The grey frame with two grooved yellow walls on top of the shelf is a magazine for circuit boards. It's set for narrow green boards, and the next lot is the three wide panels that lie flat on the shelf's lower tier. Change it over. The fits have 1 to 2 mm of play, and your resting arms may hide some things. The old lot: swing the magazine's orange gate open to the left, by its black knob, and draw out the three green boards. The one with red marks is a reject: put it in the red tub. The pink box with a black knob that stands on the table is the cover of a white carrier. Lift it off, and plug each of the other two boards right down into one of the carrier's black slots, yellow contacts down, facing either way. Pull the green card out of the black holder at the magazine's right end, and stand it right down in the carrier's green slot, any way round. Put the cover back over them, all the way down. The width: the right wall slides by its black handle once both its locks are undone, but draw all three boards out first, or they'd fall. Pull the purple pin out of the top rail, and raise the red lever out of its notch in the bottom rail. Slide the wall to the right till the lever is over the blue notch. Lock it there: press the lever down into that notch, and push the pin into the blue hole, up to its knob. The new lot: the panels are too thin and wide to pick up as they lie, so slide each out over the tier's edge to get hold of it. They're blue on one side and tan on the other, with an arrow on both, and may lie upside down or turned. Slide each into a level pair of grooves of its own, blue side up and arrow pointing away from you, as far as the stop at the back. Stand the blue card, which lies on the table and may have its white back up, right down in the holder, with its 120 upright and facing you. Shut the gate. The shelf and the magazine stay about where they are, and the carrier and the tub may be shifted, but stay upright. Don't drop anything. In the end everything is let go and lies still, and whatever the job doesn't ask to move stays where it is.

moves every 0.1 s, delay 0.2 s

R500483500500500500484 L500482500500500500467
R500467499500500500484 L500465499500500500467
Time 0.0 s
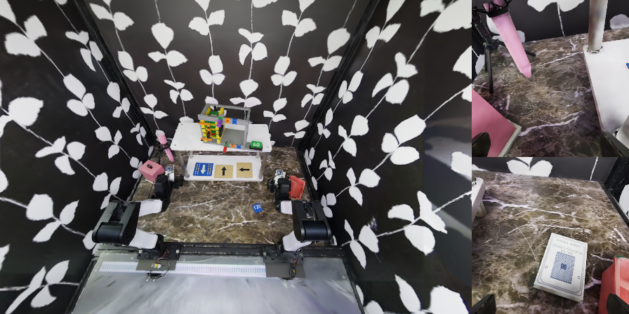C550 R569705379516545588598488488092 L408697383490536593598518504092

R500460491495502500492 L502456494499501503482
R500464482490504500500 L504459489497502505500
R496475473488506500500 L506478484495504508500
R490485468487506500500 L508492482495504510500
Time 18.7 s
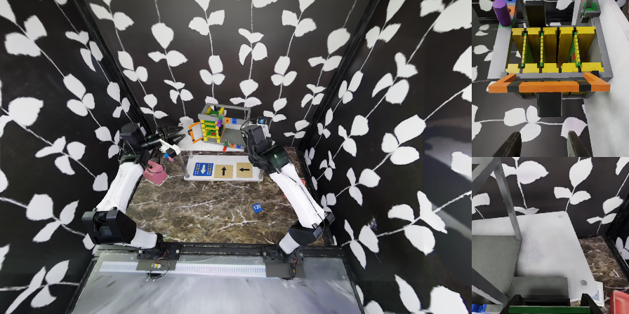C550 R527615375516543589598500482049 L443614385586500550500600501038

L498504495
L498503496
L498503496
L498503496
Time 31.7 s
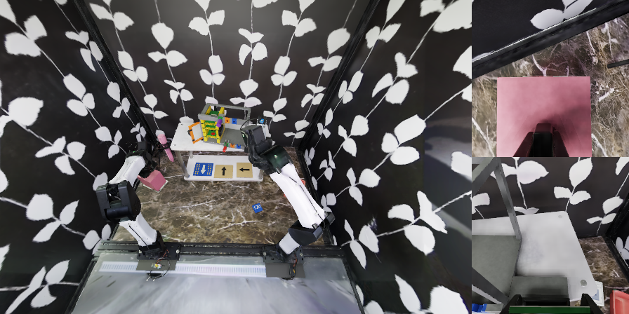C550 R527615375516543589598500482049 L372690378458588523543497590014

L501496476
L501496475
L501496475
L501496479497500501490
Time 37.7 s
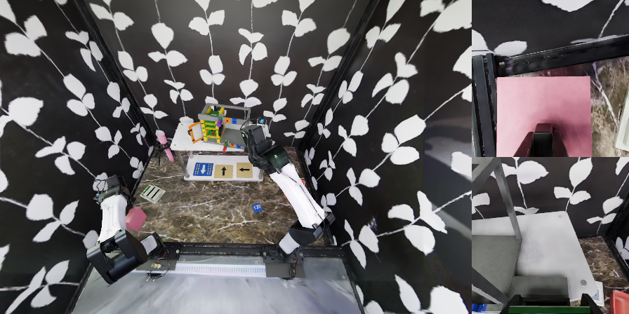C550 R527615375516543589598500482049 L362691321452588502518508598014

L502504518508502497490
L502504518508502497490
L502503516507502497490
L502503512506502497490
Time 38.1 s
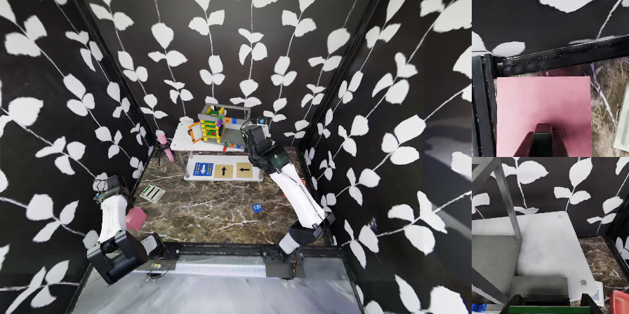C550 R527615375516543589598500482049 L362691322452588503518506598014

L502502508504501498490
L502502504
L502501501
L501501499
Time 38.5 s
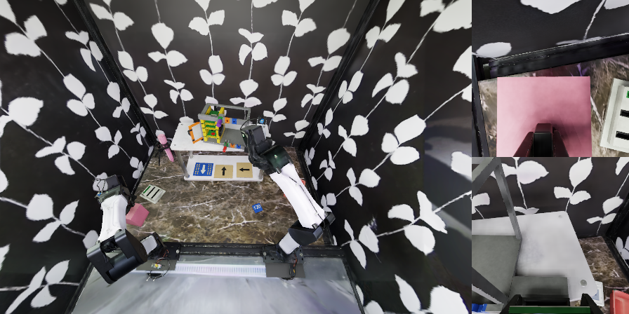C550 R527615375516543589598500482049 L362692326454588509520500598014

L501501498
L501501498
L501501499
L502501499
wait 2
L501501498
L501501498
R490506491495499505490 L501501499499500499527
R480513481489498511490 L501501499499500499527
R472519475485498515490 L501501499499500500521
R470528473481498516490 L500500498
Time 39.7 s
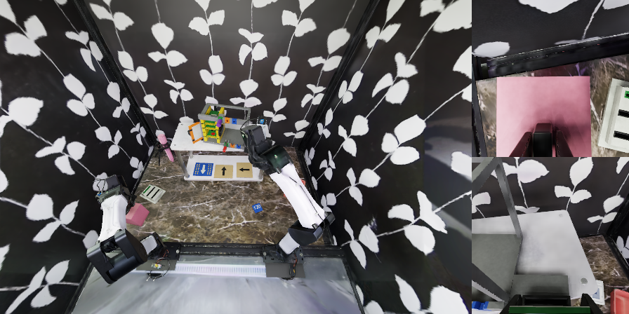C550 R525614373515544589598503482049 L363692326454588510520499598029

R471535473479499516490 L500500498
R471536473478499516490 L499499498
R471533473478499517490 L505489497
R471531473478499517490 L510478496
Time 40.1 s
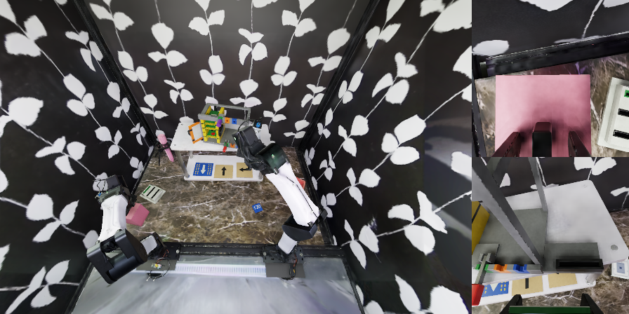C550 R515618366502557582597518485049 L363692326455589510520499598039

R470530474479498517490 L516468496500501501500
R469530474479498517490 L516460497503501502500
R467530476479498517490 L525466496506506498517
R466530477478498517490 L534474496508512494517
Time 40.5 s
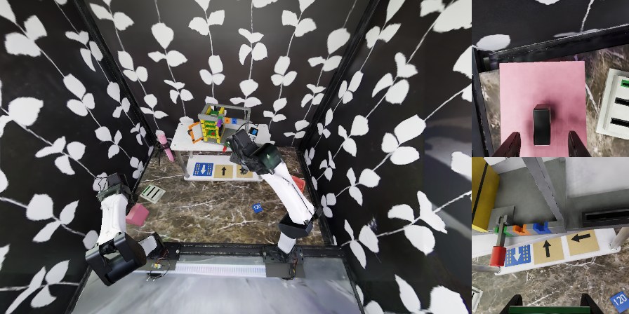C550 R506625359488569571593533484049 L367688326456589510522500598040

R466529478479498518490 L539480498511517493509
R465527479479497518490 L541480502514520493500
R464524479480497519490 L540481504515522493500
R463516480482497522490 L540483505515523493500
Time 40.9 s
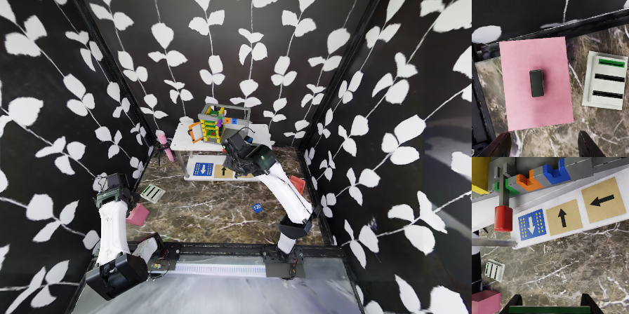C550 R497633352474579556587544478049 L376680324461589522531490595056

R463513480483497523490 L540484506515523494500
R463510481483497523490 L541484506515524494500
R462509483484497523490 L541484506515523494500
R461509484484497523490 L540484505516523495500
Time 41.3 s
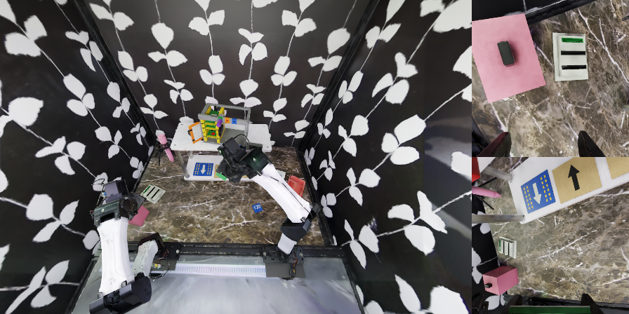C550 R487642347459583539579553470049 L388674324472585545548472583056

R461509485483497523490 L539483505516522495500
R461507486484497524490 L538481505517522496500
R461505487484497524490 L536480506517520497500
R462504488484497524490 L535479506518519497500
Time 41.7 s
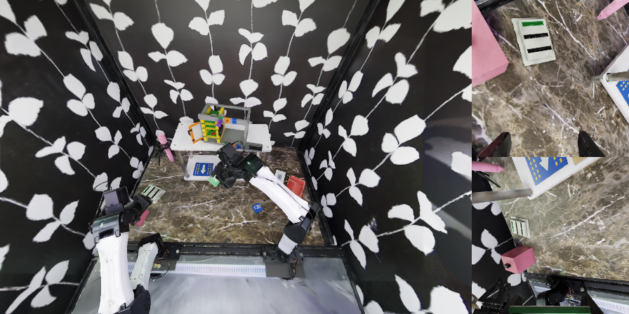C550 R477648343444579525569561461049 L399669324487578561561458567056

R462502490484496524490 L531476508520516498500
R462502491484496524490 L526473510521513497500
R462502493484496525490 L525470512523511497500
R462502495484496525490 L523469513523509497500
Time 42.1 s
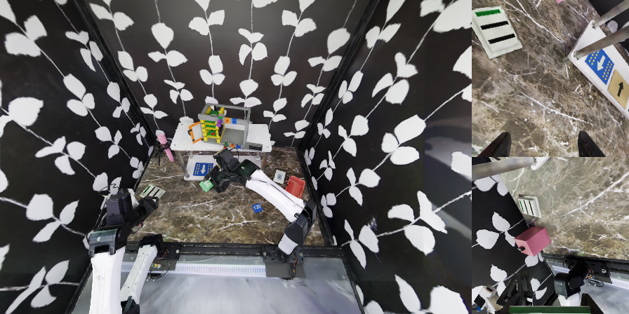C550 R467655339429570511558566451049 L410666323505569572572448545056

R472498497489497519490 L523473511520510496500
R482493500494498513490 L518476509516507495500
R489492502497499508490 L516480507513505494500
R493497501498499504490 L522482503512510494500
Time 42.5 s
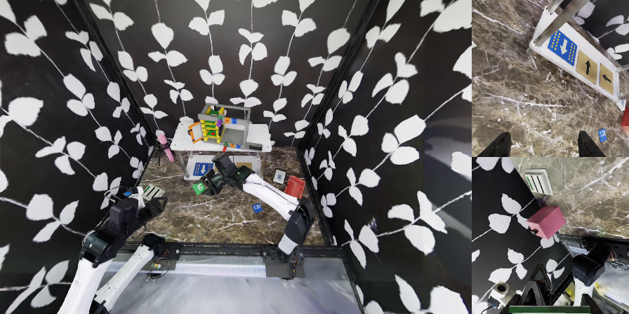C550 R459657337417556501546568443049 L421662323522558578578441521056

R496501501498499502490 L527476504516512492500
R497503501 L528469508520511490500
R497504501 L531467508521512490500
R499504501 L532468507520513490500
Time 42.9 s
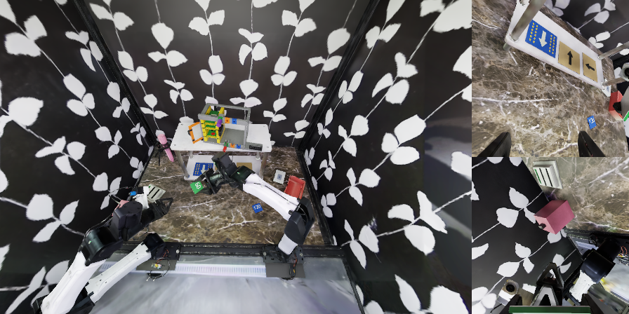C550 R457655338415552500543570443049 L429660322537551578578437504056

R500504501 L521472506516508491500
R501502500 L520472506516508491500
R501502500 L521471505516509492500
R500502500 L524472503515511492500
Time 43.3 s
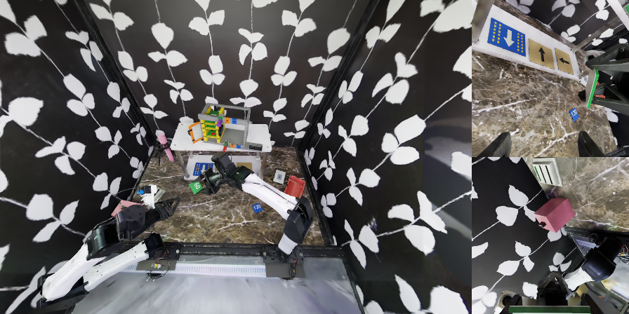C550 R456655338414552499543570442049 L438657323550540577574434486056

L521473501513510493500
L518476503511509494500
L516480505509507495500
L515484507508506495500
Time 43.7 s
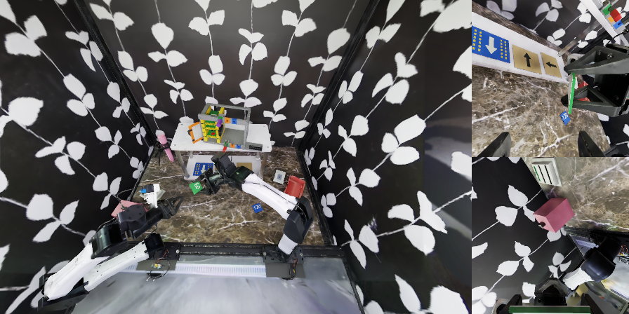C550 R456656337414552499543569442050 L442654324556532576570433476056

L516486507507505496500
L515486506507505496500
L515484506507505496500
L512484506507504496500
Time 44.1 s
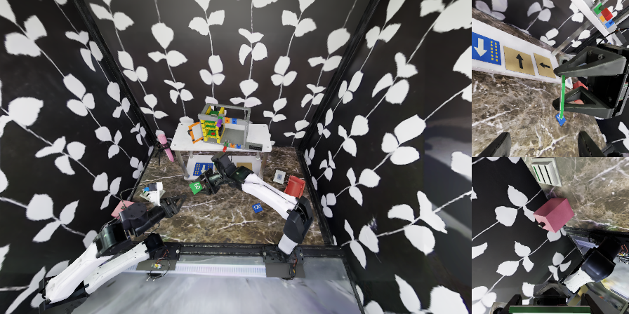C550 R456656337414552499543569442050 L445654325559529575568432473056

L509484505507503496500
L507485503507503497500
L506485502507502497500
L505485502506502497500
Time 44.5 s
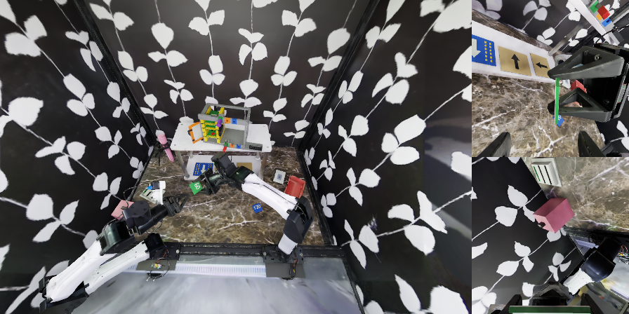C550 R456656337414552499543569442050 L447653326561528574568432471056

L504486502506502497500
L504488502505502497500
L503491501504501498500
L502495501
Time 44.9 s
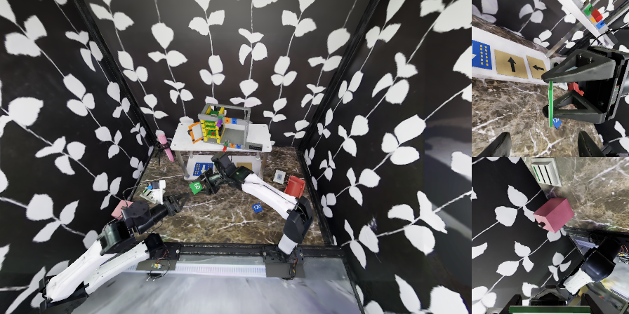C550 R456656337414552499543569442050 L448651327562525574566432468056

hold
hold
hold
L499502500
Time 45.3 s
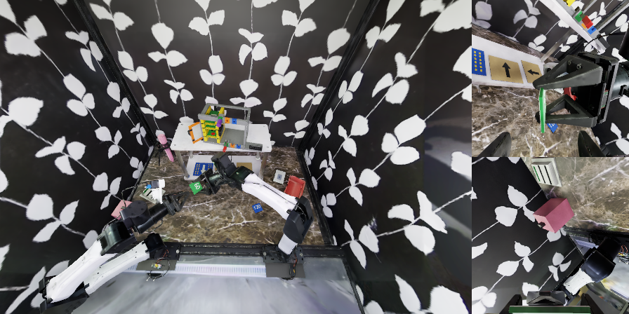C550 R456656337414552499543569442050 L449649327563522575565432465056

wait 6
L505505506
L509507511
L511507515500500499500
L511502514
L508496510503500496500
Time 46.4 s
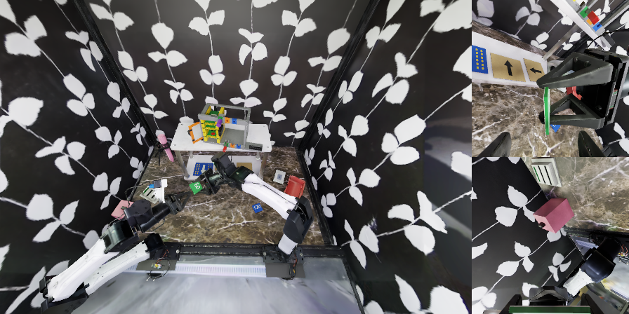C550 R456656338415552499543569442050 L450652329562524575566433467056

L508492508503500496500
L507491508503500496500
L507493508503500497500
L506494508502500497500
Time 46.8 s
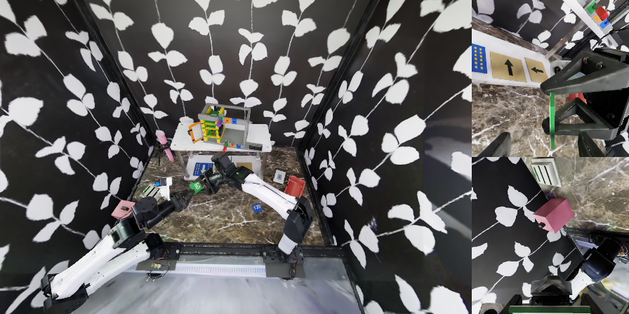C550 R456656338415552499543569442050 L453655332562525575566433467056

L505495509502500497500
L504494507502500497500
L503494505502500498500
L502493502503500498500
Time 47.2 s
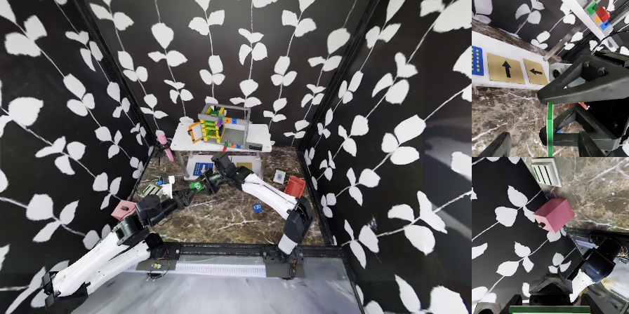C550 R456656338415552499543569442050 L454655334562524575566432467056

L501493501503500498500
L501493501502500498500
L500494501
L500494501
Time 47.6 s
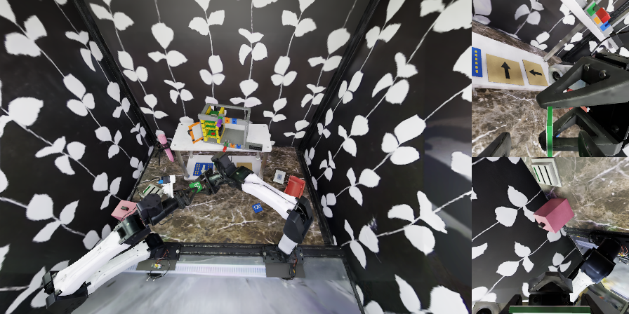C550 R456656338415552499543569442050 L455655335562524575565432467056

L500495500
L500496500
L500497500
L500497500
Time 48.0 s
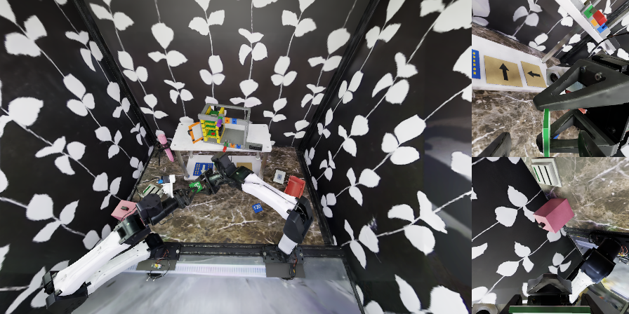C550 R456656338415552499543569442050 L455654335563522575565432466056

L500498500
L500498500
L500498500
L500498500
L500498500
L500498500
L500498500
L500498500
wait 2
L500500500500500500460
L500500500500500500460
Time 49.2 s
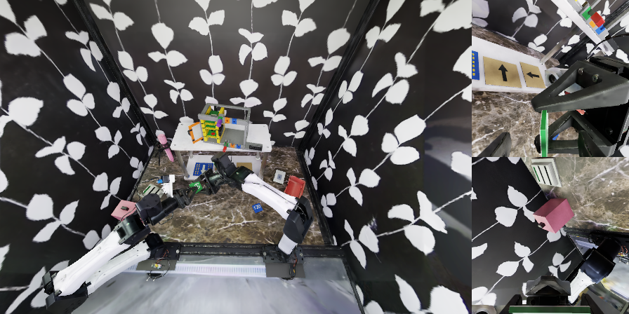C550 R456656338415552499543569442050 L455653335563522575564431466056

L500500500500500500463
L500500500500500500483
hold
hold
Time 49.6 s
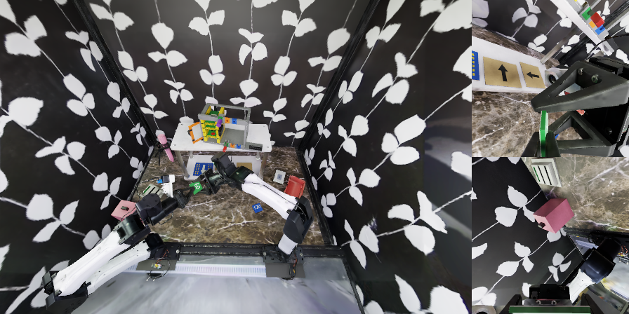C550 R456656338415552499543569442050 L455653335563522575564431466004

hold
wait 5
R500500500500500500517
R500500500500500500517
R500500500500500500515
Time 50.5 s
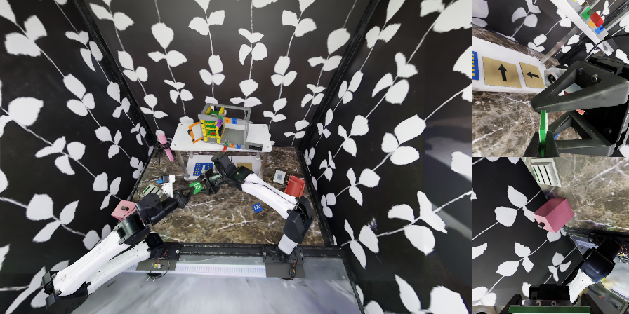C550 R456656338415552499543569442050 L455653335563522575564431466003

hold
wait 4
R510494500 L496499495
R520488501 L492498490
R527484501503502499500 L491508485497505503498
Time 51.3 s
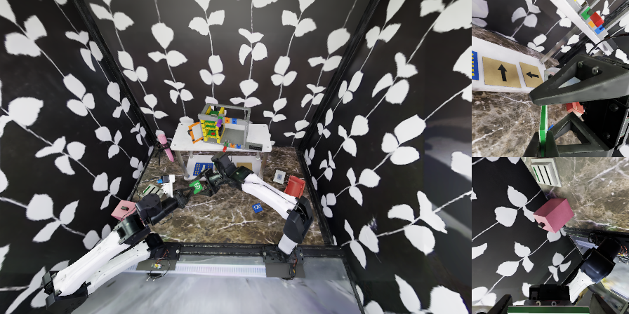C550 R456656337415552499543569442065 L455653335563522575564431466003

R531477501507504498500 L492518483493510507498
R525472498514506498460 L494531489491513512498
R519472500519508498460 L494537493490515514498
R513475503521510497473 L490540497489516515498
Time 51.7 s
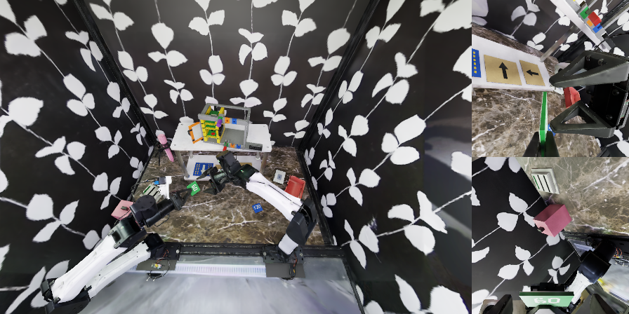C550 R463654339416554503543569442055 L452654333564523573564432465003

R509478503522510497492 L487543500488517517498
R507483503517508497500 L491534497490516513498
R507482506517508498500 L491530496491516513498
R507480509518508499500 L487527498492514513498
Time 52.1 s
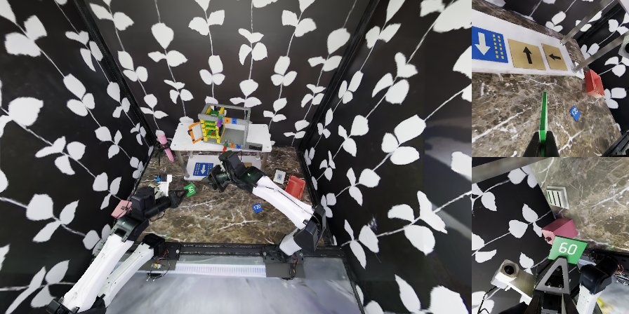C550 R466647340419555520541578452019 L445665337562541567573438470003

R505479507517507499500 L483523501493510512498
R505474508519507500500 L478526503492509514498
R505471511520507501500 L476527502492510515498
R504471511519506502500 L477523502492509513498
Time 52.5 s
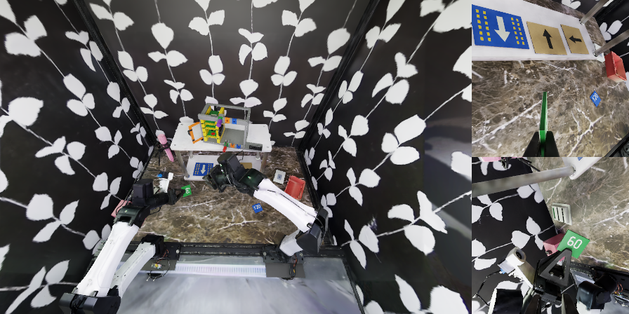C550 R467645341423556532543581461019 L439672341560555559579446471003

R504468513519506502500 L476524501491510514498
R504467515520507502500 L474524500490510514498
R504468514519506502500 L475521500491510513498
R504469516519506502500 L471520500490509514498
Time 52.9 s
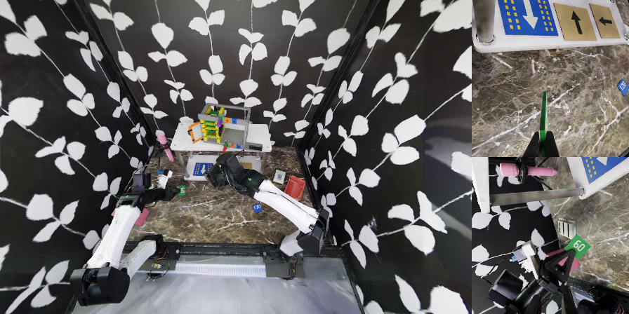C550 R468642345427552544543585471019 L429680346553569550585455473003

R504468519520507502500 L468521500489509514498
R503468518519506502500 L469520499489508513498
R502472519518506502500 L467520498488508514498
R501477519516505501500 L466519496487509514498
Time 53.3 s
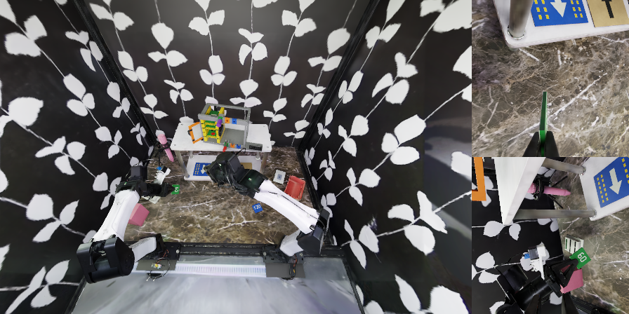C550 R469636350430546555544588482019 L419685351545579542589464471003

R500482519513504500500 L467517497487508513498
R500487514520498490500 L465517496486508513498
R500489509527492482500 L464517494485508512498
R501491505531488477500 L464515494485507512498
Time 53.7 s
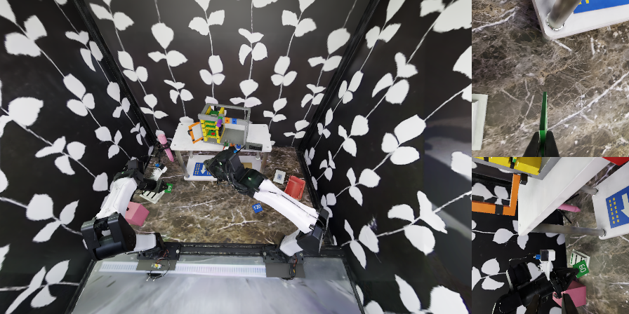C550 R469632354433539563545589493019 L407690356535588533592475469003

R501491504534486474500 L462514494485507511498
R501492504536485471500 L462512492484507511498
R501492504535485471500 L462511492484507511498
R501493503536485470500 L462511491483507511498
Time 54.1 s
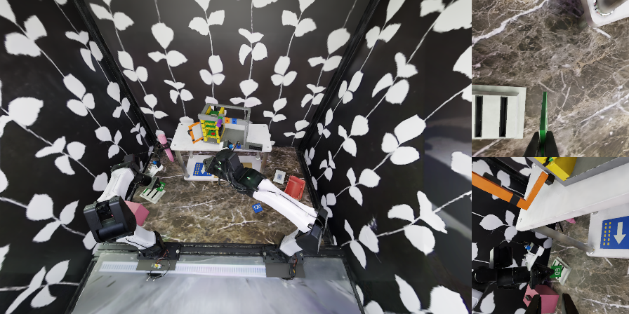C550 R469631355433538564563574522019 L394693360524594524593485467003

R501493503536484470500 L463510490482507510498
R501493503536484470500 L463510490482507509498
R501493503535484471500 L462508491484506508498
R501493503535485471500 L463507492485506508498
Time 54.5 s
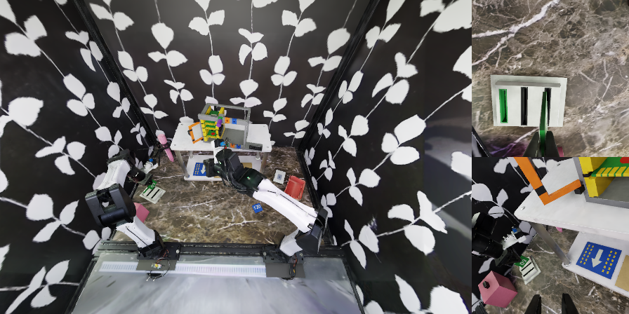C550 R469631356434538565574541553019 L380695365511598515593495463003

R500493503535485471500 L463505494486505507498
R500493503527489479500 L477505491487505504498
R500493502531486474500 L486514489489503501498
R500494502538483468500 L493522488490502498498
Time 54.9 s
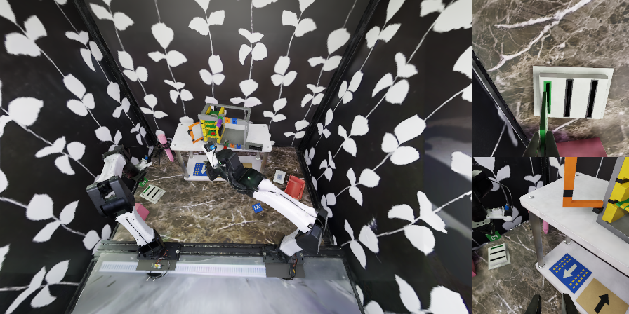C550 R469631356434538565570499572019 L366695370500600508592504460003

R500493502545479461500 L497519488491501497498
R500494502549477457500 L499515489492501497498
R500494502550476456500 L502507490494501498498
R500493502551476455500 L503503490495501498498
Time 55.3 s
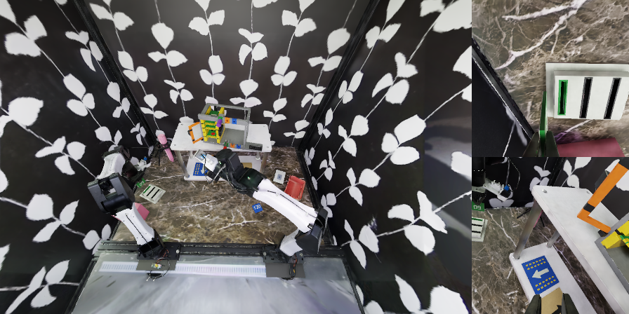C550 R469631356434538565548454575019 L362700370498600504591503459003

R501486508541488466500 L504503490495501497498
R503479514531501478500 L504503489495501497498
R504473519524511488500 L504503489495500497498
R505470520520516493500 L504504490495500497498
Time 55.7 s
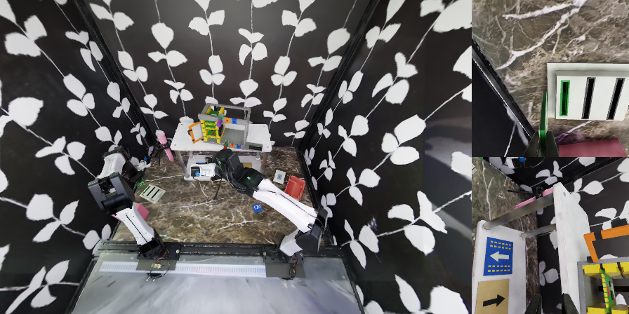C550 R470630357436537568506415552019 L362700370498600504591504458003

R505470520518518496500 L504504492496500498498
R507470521518519497500 L503503495
R510468522518521498500 L501501498
R512465522519523499500
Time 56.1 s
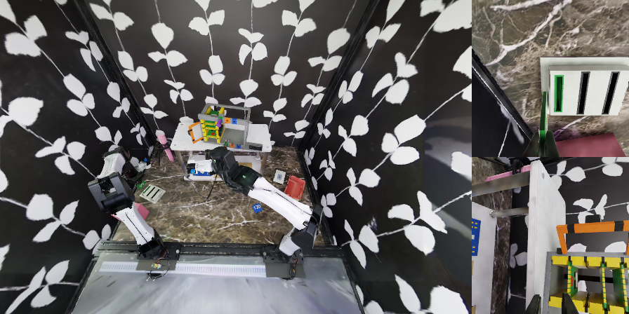C550 R470623363449529581500406534019 L363701368500600500591500458003

R513462521519524500500
R513462518518523501500
R511470512514517502500
R509473511512514502500
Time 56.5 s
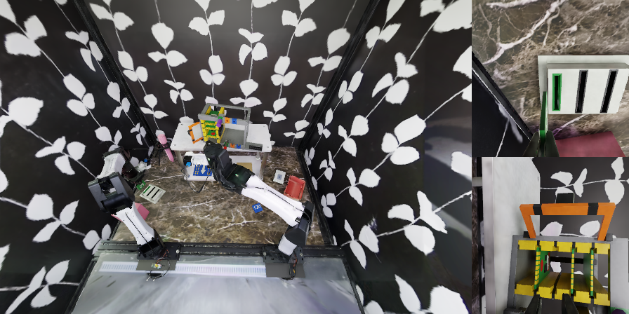C550 R472616370468516593500401517019 L363701368500600499591500458003

R506475510511512502500
R503478509510510502500
R501485509507507502500
R501490508505504503500
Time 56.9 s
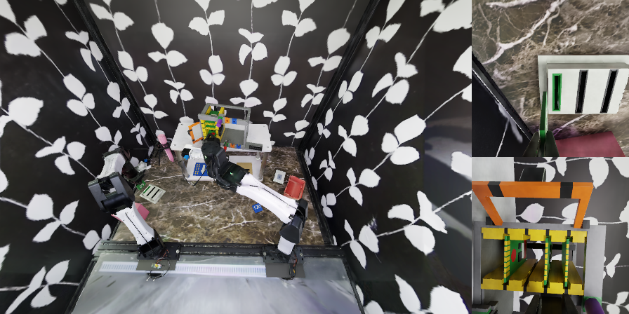C550 R474610374482506598499400505019 L363701368500600499591499458003

R500491508503502503500
R500492508502502504500
R499493509502501504500
R499496511501501503500
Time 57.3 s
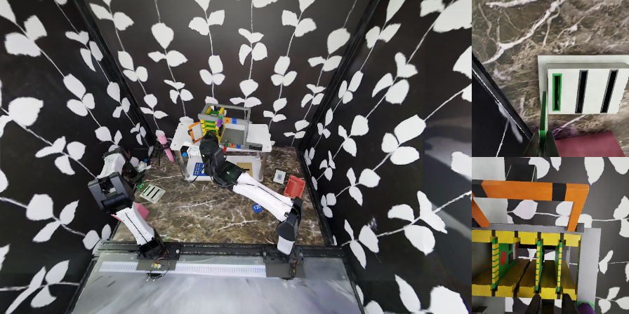C550 R473608376485502599497400502019 L363701368500600499591499458003

R499499509
R499498505
R499498502
R500498501
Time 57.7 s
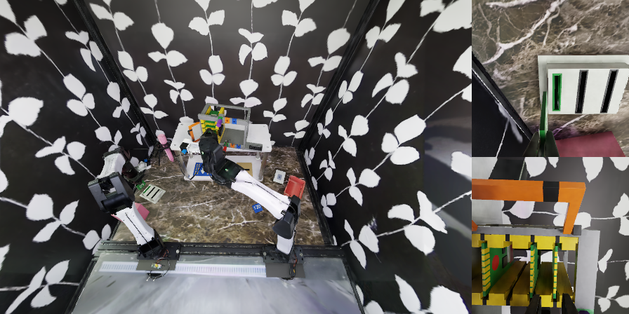C550 R473607379487501599498400501019 L363701368500600499591499458003

R500498501
R500498501
R500498501
R499498500
R499498500
R499498500
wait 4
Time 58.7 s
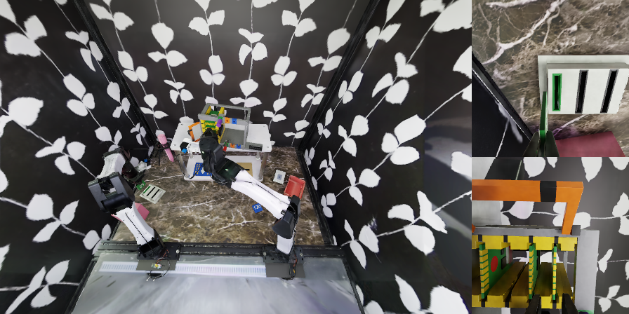C550 R473607379486501599499400501019 L363701368500600499591499458003

hold
R499499506 L504503498
R499498511 L508507497502500500498
R499499511 L508507496
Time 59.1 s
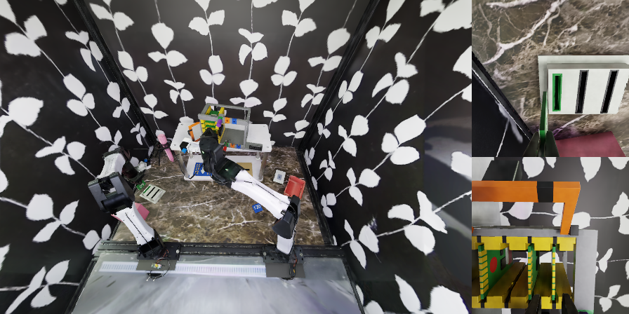C550 R473607379486501599500400501019 L363701368500600499591500458003

R498501510500500499500 L507503497
R497502508 L505495502505500501498
R496501509 L506495502505500501498
R497501507 L507494502505500501498
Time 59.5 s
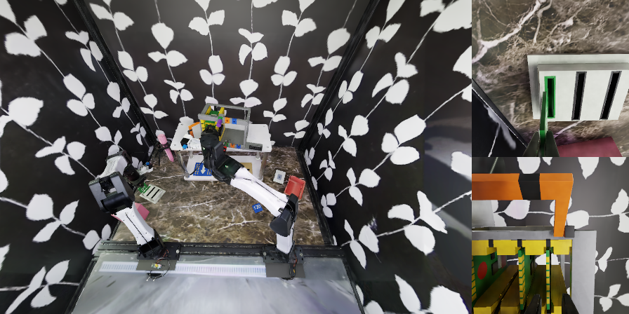C550 R473605383487499599502400499019 L364706366501600497591498458003

R498503504 L506495502505500500498
R498505501 L505496502504499500498
R498506500499500497500 L504498503504499500498
R499506500499500497500 L504497502504499500498
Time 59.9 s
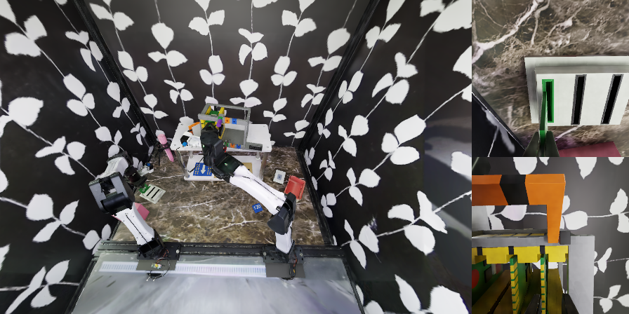C550 R473604385487498599503400499019 L364708365501600498591498458003

R499506500499500497500 L504497503504499500498
R499506500499500497500 L504497503503499500498
R499506500499500497500 L504497503503499500498
R499505500499500497500 L504497503503499500498
